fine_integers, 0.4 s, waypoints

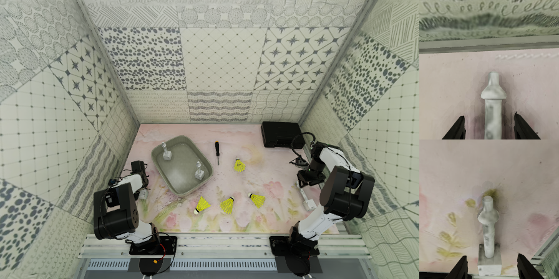R 249 -423 72, -17 -4 -98, 17 -99 1, 50. L 225 484 24, 3 64 -77, 100 -5 0, 49. Camera -108 56 863, 64 1 -77, 0 -100 -1
24856,-42299,7164,30981,2651,-2702,4995,22509,48350,2425,-18645,-17827,-6764,4887

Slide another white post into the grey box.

24857,-42299,7164,30981,2651,-2702,5008,22865,48774,1903,-18836,-17669,-6836,4952
